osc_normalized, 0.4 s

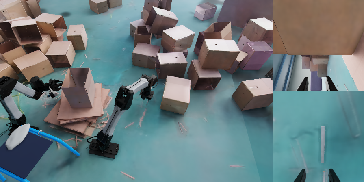R 434 -529 54, 7 0 -100, -12 -99 0, 35. L 358 131 172, 44 -90 0, 0 0 -100, 28. Camera -362 -605 1079, 64 13 -76, 20 -98 1

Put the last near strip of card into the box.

[-0.001, 0.002, -0.002, 0.003, 0.004, 0.000, 0.25, 0.000, 0.000, 0.000, 0.000, 0.000, 0.000, 0.40]
